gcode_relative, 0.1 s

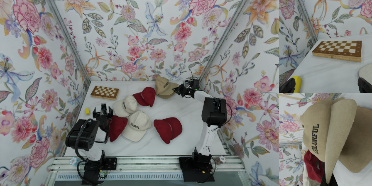R 541 -245 118, 61 63 -49, -18 -49 -85, 2. L 348 336 124, 95 31 -10, 27 -93 -26, 94. Camera -131 59 877, 64 -1 -77, -1 -100 0

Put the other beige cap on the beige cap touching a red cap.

T1 G91 G1 X-0.2 Y0.0 Z-0.7 A0.0 B0.0 C0.0 S0.0
